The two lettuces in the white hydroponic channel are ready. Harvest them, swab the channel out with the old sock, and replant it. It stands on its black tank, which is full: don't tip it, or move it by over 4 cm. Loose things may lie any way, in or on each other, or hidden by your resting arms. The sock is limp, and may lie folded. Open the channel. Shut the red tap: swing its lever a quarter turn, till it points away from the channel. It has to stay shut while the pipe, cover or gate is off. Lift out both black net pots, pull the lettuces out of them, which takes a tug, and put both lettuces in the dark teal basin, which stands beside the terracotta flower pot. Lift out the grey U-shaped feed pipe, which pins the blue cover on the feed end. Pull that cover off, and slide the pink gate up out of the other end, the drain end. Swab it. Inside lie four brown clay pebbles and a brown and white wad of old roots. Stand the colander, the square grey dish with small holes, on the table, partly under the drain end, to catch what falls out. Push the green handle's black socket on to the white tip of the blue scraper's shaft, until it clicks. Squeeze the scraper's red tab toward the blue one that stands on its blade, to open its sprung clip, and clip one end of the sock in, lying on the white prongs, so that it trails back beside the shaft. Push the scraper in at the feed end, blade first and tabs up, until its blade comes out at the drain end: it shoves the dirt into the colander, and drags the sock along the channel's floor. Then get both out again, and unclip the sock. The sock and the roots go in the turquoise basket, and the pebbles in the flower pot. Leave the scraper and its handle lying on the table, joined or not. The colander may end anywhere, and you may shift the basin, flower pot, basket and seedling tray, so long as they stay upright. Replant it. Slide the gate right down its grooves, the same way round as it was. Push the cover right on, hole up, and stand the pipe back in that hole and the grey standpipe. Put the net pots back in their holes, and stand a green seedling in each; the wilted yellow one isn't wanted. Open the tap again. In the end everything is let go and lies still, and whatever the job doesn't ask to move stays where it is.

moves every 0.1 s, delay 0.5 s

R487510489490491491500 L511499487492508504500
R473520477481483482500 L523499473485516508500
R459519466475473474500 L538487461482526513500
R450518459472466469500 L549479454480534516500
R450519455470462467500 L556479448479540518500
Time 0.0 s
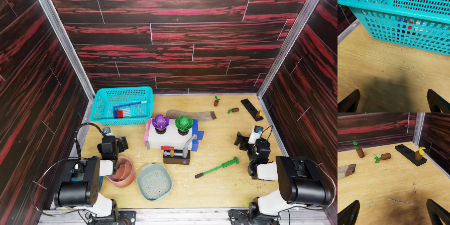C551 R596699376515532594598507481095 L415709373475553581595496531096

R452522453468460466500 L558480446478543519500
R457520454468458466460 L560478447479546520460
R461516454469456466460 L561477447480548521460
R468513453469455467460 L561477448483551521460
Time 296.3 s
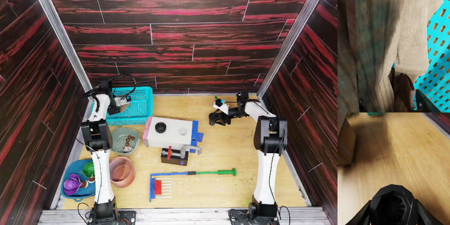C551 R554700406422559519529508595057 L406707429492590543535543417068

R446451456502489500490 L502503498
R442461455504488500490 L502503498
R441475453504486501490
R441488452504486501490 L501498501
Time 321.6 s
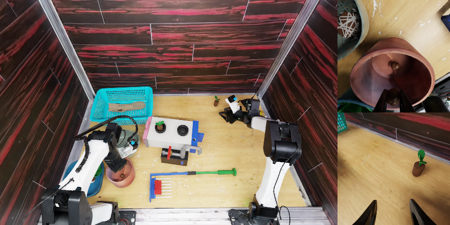C551 R571704419443548566578508562045 L434695328500600499570499429020

R499465520516497501500 L500501498
R498466519516497501500
R498467518515497501500
R498472515514497500500
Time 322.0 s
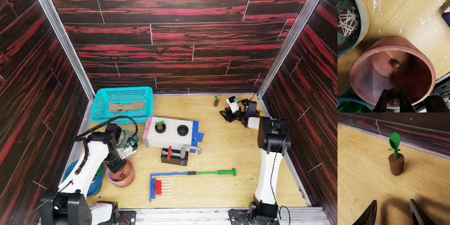C551 R576716430445546570581508558045 L433695328499600500569501428020

R497481509510497500500
R498489505507497500500
R498495502504498500500
R499498501
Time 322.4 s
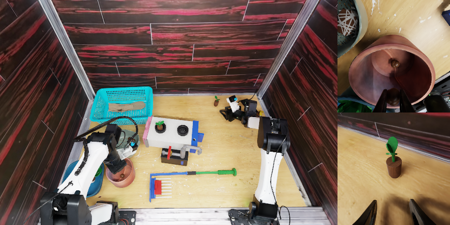C551 R577712433445542573581506558045 L433695327499600500569501427020

hold
R501502500
R501503500
R501503500
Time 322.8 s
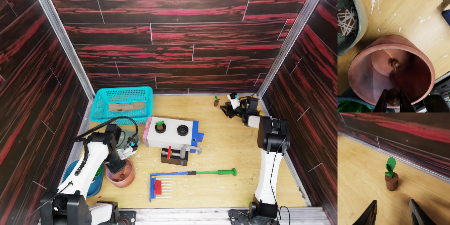C551 R576708435443536574580501560045 L433695327499600500569501427020

R501502500
hold
hold
hold
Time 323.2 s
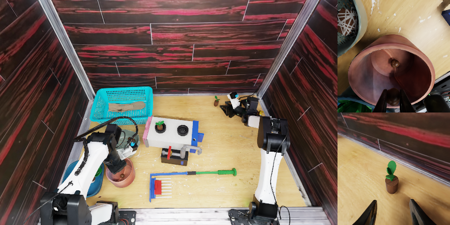C551 R576707436443534575579500561045 L433695327499600500569501427020

R496504506499501500500 L501513506503500500490
R491507512 L501527512506500499490
R485511519 L501537507503500500490
R481514521497502501500 L500539504502500500490
R477514520497501501500 L500525506
R476512517497501501500 L500513509504500500490
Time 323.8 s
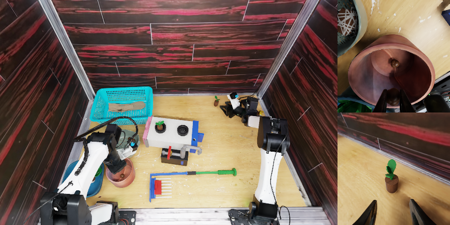C551 R576707436443534575579500561045 L433696327499600500569500427020

R483509513 L501502514505500500514
R489507510498502500500 L501500512504500500513
R494506505 L500500509503500500509
R496504503 L500499508
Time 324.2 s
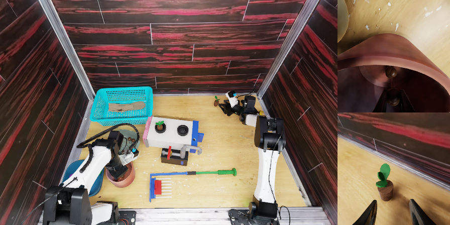C551 R573710442443534575579500561045 L433708323499600496569498427020

R495504501 L500499507
R495504501 L500499505
R495504500 L500485497498500500500
R495504500 L499472490494500500500
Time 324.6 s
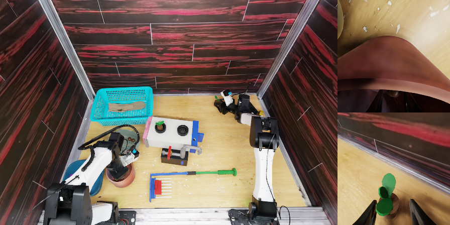C551 R569712446443534575579500561045 L433709325499600498569499427031

R495503500 L502453494494501500500
R496503500 L505442497494502500500
R499503500 L509435510495505499500
L512434520494508498500
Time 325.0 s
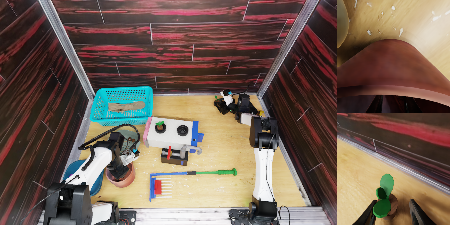C551 R569712446443534575580500560045 L433709326499600499569500427031

L509445539496512494533
L508456552498516490533
L500486557503523485518
L492511559507527481500
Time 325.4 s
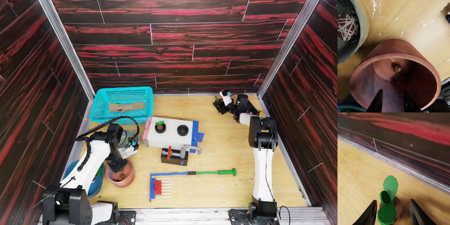C551 R568712446444535575580501560045 L434695330499600501567501426031

L487541539511533480500
L487557530516537480500
L491562505512532482500
L494559492508525485500
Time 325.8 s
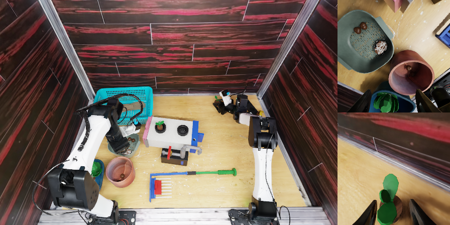C551 R568713446444535575580501560045 L437676352505600504557501418063

L499536494507516489500
L503516500506510492500
L505502506506506494500
L506499504504504495500
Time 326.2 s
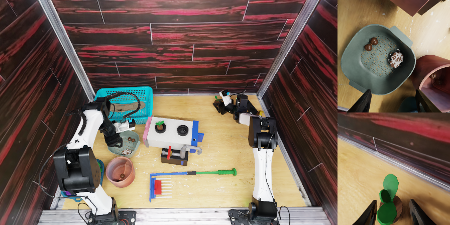C551 R568713446444535575580501560045 L429693358522597505533497406063

L505499500501502495500
L505500499500501495500
L504500498499500496500
L502501497
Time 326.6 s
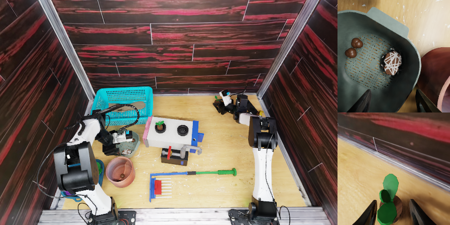C551 R568713446444535575580501560045 L428702356528596505522499402063

L501501497
L501501497
L500501497
L500501497
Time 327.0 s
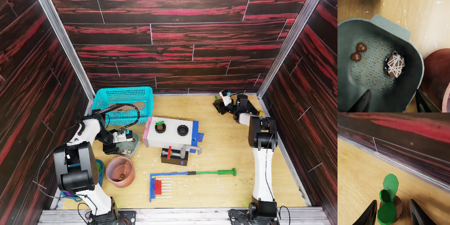C551 R568713446444535575580501560045 L429702357531595507519501402063

L500501497
L500500498
hold
hold
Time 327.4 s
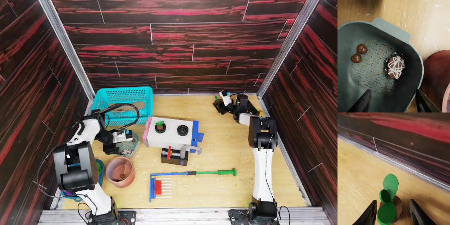C551 R568713446444535575580501560045 L429702357532594507519501402063

hold
hold
hold
R500499500501500500460 L503506500497514501489
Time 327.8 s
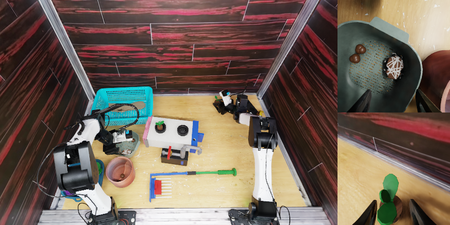C551 R568713446444535575580501560045 L429702357533594506519500402063

R500499500501500500460 L506512499493527501489
R499499500501500500474 L509520505493532501493
R500499500501500500475 L511526511496532502500
R500499500500500500475 L511532509498523502500
L509527507501513502500
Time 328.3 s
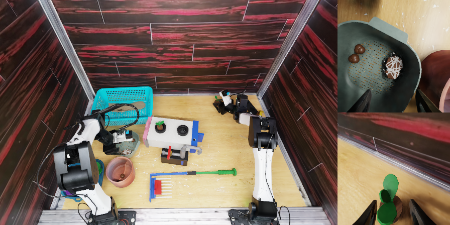C551 R568713446444535575580501560026 L429703356533594505518499402059

L505517505503507503500
L504513501503504503500
R499494498499499500490 L502509499501503502500
R498487496498498500490 L501506501501503502500
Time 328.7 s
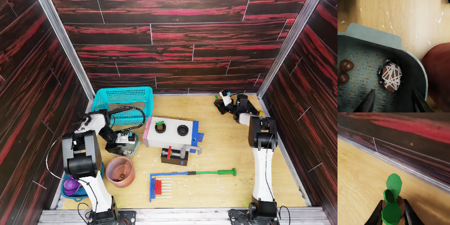C551 R568713446444535575580501560026 L433710357534593488494489401053

R490475488497495499490 L499503503501502502500
R482462481498491498490 L499503502501502502500
R469451467498485498490 L499503502501502502500
R456441457500480498490 L499502502502502502500
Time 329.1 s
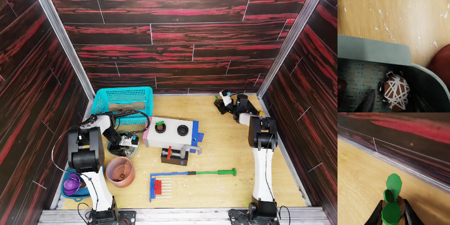C551 R568713446444535575580501560026 L435716357533593484487488402053

R444441447501477498490 L499502502501502502463
R438446440500476498490 L500502501501502501463
R439453435499477499490 L500501501500501501476
R442457434498477499490 L500501501500501501476
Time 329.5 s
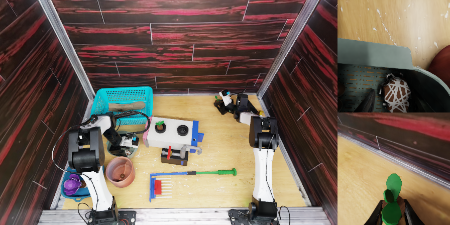C551 R567711444442538572578503562026 L435716357533593484487488402053

R445459432498477500490 L500501501500501501476
R447459431498477500490
R447460427498477501490 L500492497498501500490
R448460425498476501490 L499483495496501500490
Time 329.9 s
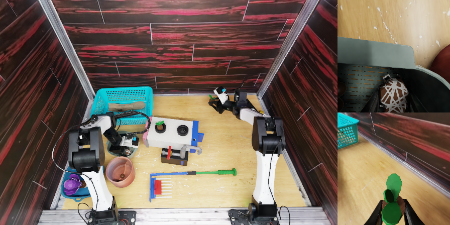C551 R549693428428539557562501578026 L435716357532594485486489402041

R450462422498475502490 L497468496495500500490
R453463421498475502490 L497456499495498500490
R457468421499474503490 L497446509496492501490
R461471423500474503490 L498440515495487501490
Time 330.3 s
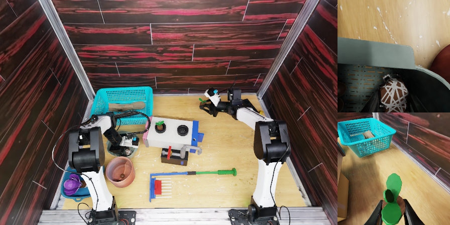C551 R534683412418539542546501589026 L435716357532594485486489402041

R470484436500478503490 L501439532497479502490
R478494448500482503490 L505444544498472502490
R489506464498489502490 L509455557501466499490
R496513475497493501490 L512462566504461497490
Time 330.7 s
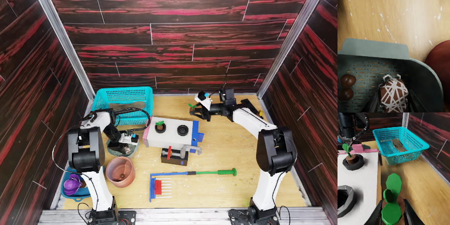C551 R516670390409538519521500598026 L434707360531594484485488402041

R500506483498496501490 L515470576510457493490
R500498488500497502490 L516475585514455489490
R499494490501497502490 L515483587516453483490
R499494489500497502490 L513487592519452479490
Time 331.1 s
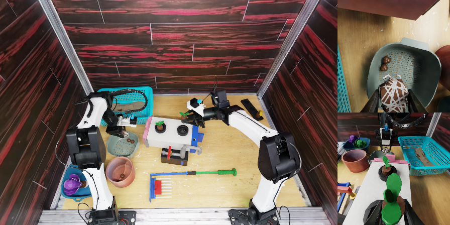C551 R507668376407536504504499600026 L433691375529595495502494400041

R500494489500497501490 L510492591520453474490
R500494489499497501490 L508492594523454472490
R500494490 L506499580521462474490
R500495491 L505506566517470477490
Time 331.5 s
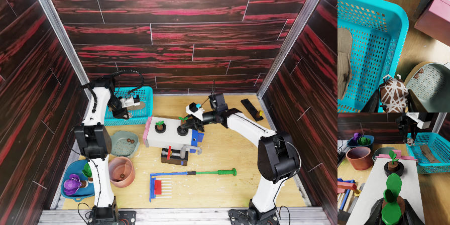C551 R507671374407536501502501600026 L436683398529594517538505408041

R500496493 L504500546513481483490
R500498496 L503491533512489488490
L503483521510495492490
L503482515509497495490
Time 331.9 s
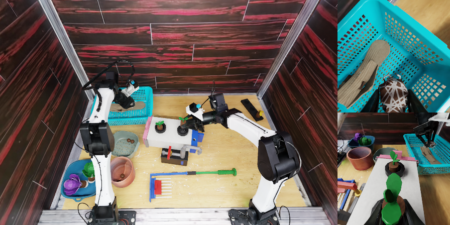C551 R507671373407535500501501600026 L438686421531584544575507434041

L503483512507499496490
L502485510506499496490
L502486508505500497490
L501488506505500498490
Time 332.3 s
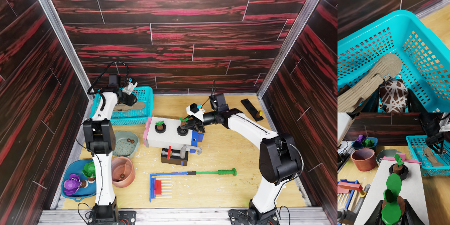C551 R507670371406535498499501600026 L438691432531576557587501451041

L500490504504500499490
L500492503
L499494500
L499496499
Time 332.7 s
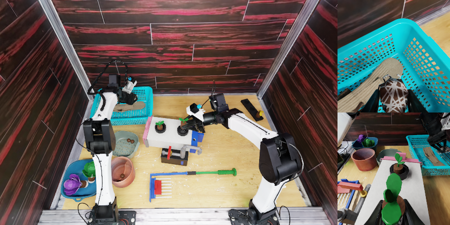C551 R507670371406535498499502600026 L439690434533574559588500452041

L499496499
L500496499
L500496499
L500496499
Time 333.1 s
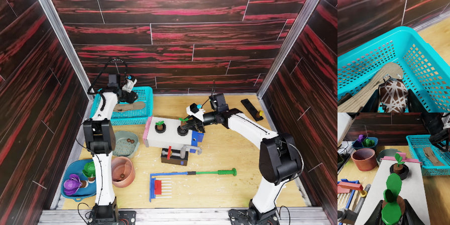C551 R507670371406535498499502600026 L439688436533571562588500452041

L500496499
L499496499
L499496499
L499497499
L500497499
L500498499
hold
hold
L500502499
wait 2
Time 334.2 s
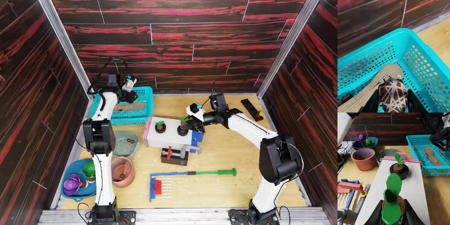C551 R507670371406535498499502600026 L439687436533571562588500452041

R499504501501500501490 L500508503502500500490
R500507502502500501490 L500515507504500501490
R500513501 L500529507504500501490
R500519499 L500538508504500501490
R501522498 L500544507504500501490
R501523499 L500545507504500501490
R500523499498500499490 L500545505502500501490
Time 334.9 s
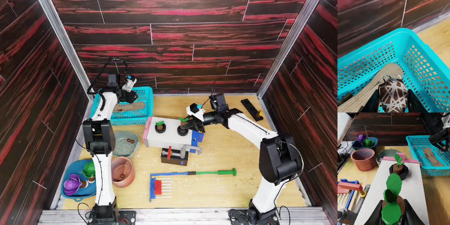C551 R507669371406534499499500600026 L439688435533571562588500452041

R500523499497500499490 L500547502499500501490
R501519499497500499490 L500539503
R500515499497500499490 L500536502
R500512499497500499520 L500533501497500501518
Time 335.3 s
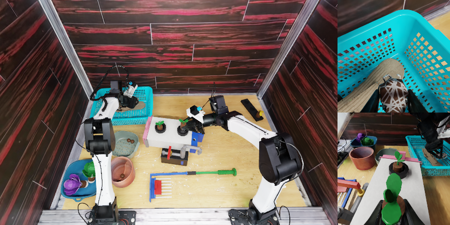C551 R507672371406534499499498600026 L439699435534571562588500452041

R500511499497500499520 L500530500497500501518
R501511498497500499518 L500530499497499501516
R501511498497500499500 L500531499497499501500
R501511498497500499500 L500529498496500500500
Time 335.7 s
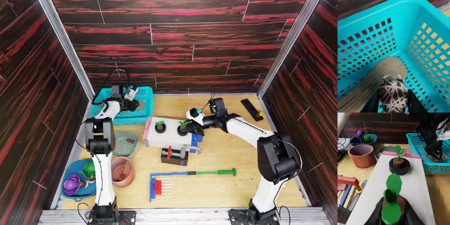C551 R507676371406534499499499600026 L439704435534570563588501452041

R500508499 L500520499
R500504499 L500506500
R500504499 L500495501
R500504499 L500492502
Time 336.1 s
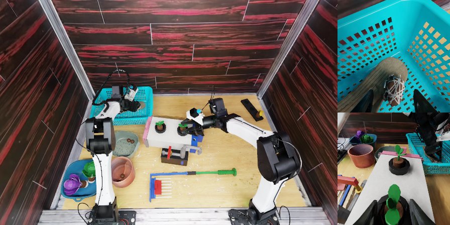C551 R507676371406534499499499600045 L439706436533569564588501452058

R500504499 L500493501
R501504499 L500493501
R501504499 L500493501
R512496494497499499500 L500484498499500500500
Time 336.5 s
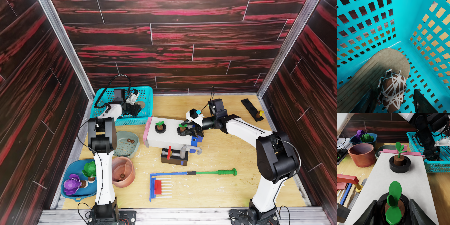C551 R507678371406534499499500600045 L439714435533572561588499452058

R524489489495497499500 L500474494497500500500
R542476484495498501500 L500455494
R556462483496501503500 L500437495500499500500
R564457475500505507500 L498426487504499501500
R564452467506506511500 L496425476505498501500
R555472460512506513500 L494437456503497502500
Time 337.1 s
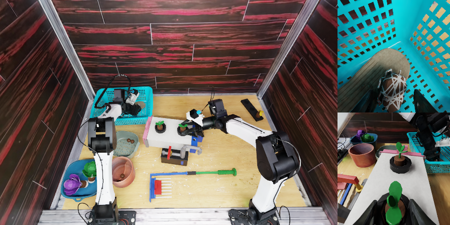C551 R508678370406534497497501600045 L439713434533573559588499452058

R547494460515506513500 L492455439500496502500
R532527466514504511500 L492474426497495502500
R521544477515502509500 L492482424497495502500
R510546484511500507500 L491490426499495502469
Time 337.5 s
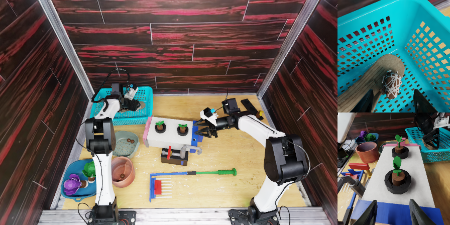C551 R527673366406533502505507600045 L439696432533571562588500453058

R505543489507500506500 L490495428500495502469
R503521498508500505500 L489508432500494502483
R503500504510500504500 L488518436500494502500
R502485510511499504500 L489531443499494502500
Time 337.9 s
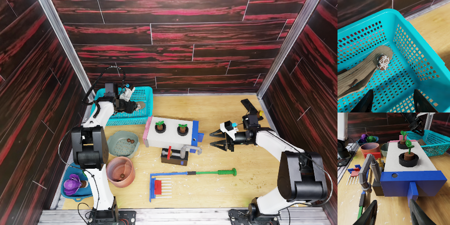C551 R540681354404526510512506599045 L439685413531573561589501454058

R502483509509499504500 L490539448499495502500
R502483508508500504500 L492542456497495502500
R502484508507500504500 L493542462496496501500
R502486506506500503500 L494524480498497501500
